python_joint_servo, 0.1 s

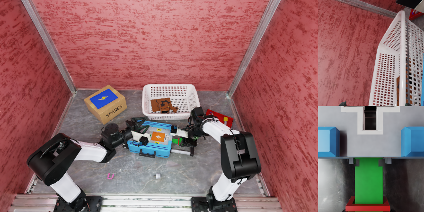R joints 10 96 59 -43 -25 -69, 299 -180 63, 8 44 -90, 99 -15 1, 34. L joints -33 96 31 63 18 73, 336 14 186, 62 -79 -3, -26 -16 -95, 49. Camera -135 -45 882, 64 -1 -77, 1 -100 1
right.servo_j([0.177, 1.682, 1.027, -0.752, -0.441, -1.206])
right.gripper.move(0.034)
left.servo_j([-0.583, 1.675, 0.543, 1.102, 0.308, 1.269])
left.gripper.move(0.049)

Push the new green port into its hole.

right.servo_j([0.220, 1.704, 1.051, -0.739, -0.442, -1.158])
right.gripper.move(0.022)
